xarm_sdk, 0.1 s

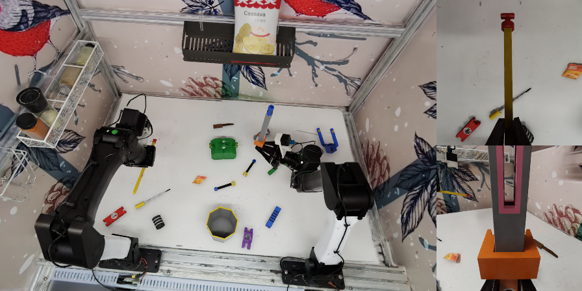R 405 -115 147, 38 92 0, 92 -38 -1, 16. L 285 281 191, 26 0 -97, -1 -100 0, 7. Camera -92 14 935, 53 3 -85, 8 -100 1
right.set_servo_cartesian([405.5, -115.3, 147.4, -64.2, -89.4, -48.2])
right.set_gripper_position(151)
left.set_servo_cartesian([285.0, 280.9, 191.3, -180.0, -15.1, -0.3])
left.set_gripper_position(70)

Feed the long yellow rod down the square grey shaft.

right.set_servo_cartesian([391.0, -98.0, 157.2, 12.6, -89.0, -121.7])
right.set_gripper_position(0)
left.set_servo_cartesian([285.0, 280.8, 191.3, -180.0, -15.0, -0.2])
left.set_gripper_position(0)
